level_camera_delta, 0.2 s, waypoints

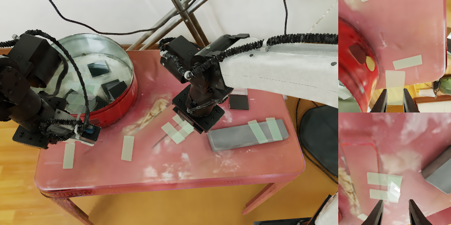R 74 527 266, -5 100 5, 73 7 -68, 37. L -228 493 216, 2 100 9, -23 9 -97, 22. Camera 582, 3 87 49, 100 -3 0

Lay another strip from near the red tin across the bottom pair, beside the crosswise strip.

R535485498500480499505 L525466503498485499495
